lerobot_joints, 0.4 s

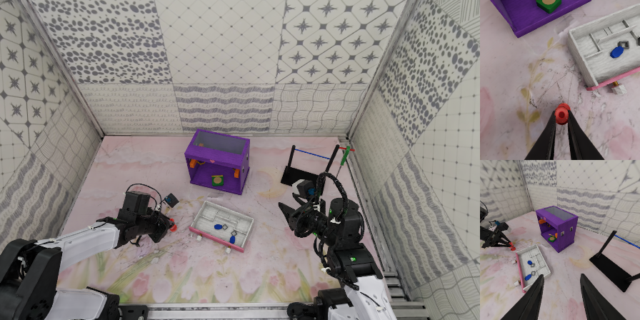R joints 7 35 30 -16 -26 -11, 254 -202 238, 78 53 -33, 56 -83 0, 51. L joints -16 78 29 -7 14 26, 280 182 48, 44 -40 -80, -71 -71 -4, 17. Camera -117 -56 884, 63 -1 -78, -1 -100 1
{"right_j1.pos": 7.0, "right_j2.pos": 34.7, "right_j3.pos": 29.6, "right_j4.pos": -15.9, "right_j5.pos": -26.1, "right_j6.pos": -10.6, "right_grip.pos": 54, "left_j1.pos": -16.0, "left_j2.pos": 78.3, "left_j3.pos": 29.4, "left_j4.pos": -6.9, "left_j5.pos": 14.2, "left_j6.pos": 25.8, "left_grip.pos": 18}

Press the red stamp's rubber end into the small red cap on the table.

{"right_j1.pos": 7.0, "right_j2.pos": 34.7, "right_j3.pos": 29.6, "right_j4.pos": -15.9, "right_j5.pos": -26.0, "right_j6.pos": -10.6, "right_grip.pos": 54, "left_j1.pos": -16.1, "left_j2.pos": 78.9, "left_j3.pos": 29.0, "left_j4.pos": -6.6, "left_j5.pos": 14.3, "left_j6.pos": 25.4, "left_grip.pos": 0}
